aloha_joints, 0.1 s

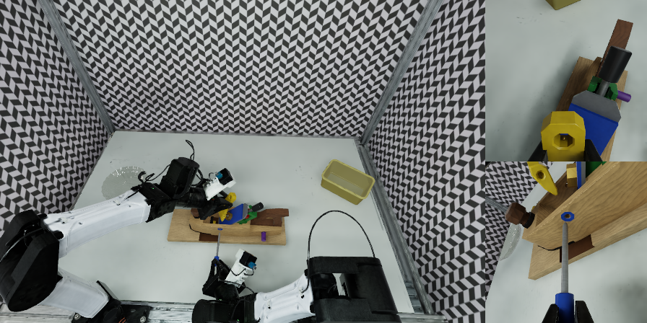R joints 92 97 34 16 62 95, 136 24 75, 87 35 -36, -2 -69 -72, 13. L joints -36 86 55 -10 24 21, 294 6 155, 31 -74 -60, -92 -38 0, 26. Camera -110 -51 817, 65 2 -76, 4 -100 1
[-0.630, 1.493, 0.954, -0.177, 0.425, 0.361, 0.27, 1.605, 1.693, 0.601, 0.274, 1.074, 1.653, 0.14]

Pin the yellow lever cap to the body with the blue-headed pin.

[-0.630, 1.493, 0.954, -0.177, 0.425, 0.361, 0.00, 1.608, 1.723, 0.606, 0.303, 1.086, 1.644, 0.00]
